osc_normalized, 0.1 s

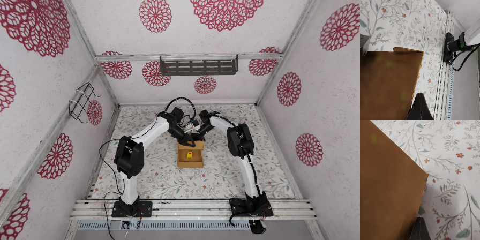R 381 -8 50, -28 73 -62, 96 25 -14, 0. L 279 -17 173, -30 -71 -63, -77 -21 60, 0. Camera -126 41 891, 63 1 -78, -1 -100 -2

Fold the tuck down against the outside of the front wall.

[0.002, -0.001, 0.002, 0.028, 0.016, 0.019, 1.00, 0.000, 0.000, 0.000, 0.000, 0.000, 0.000, 1.00]
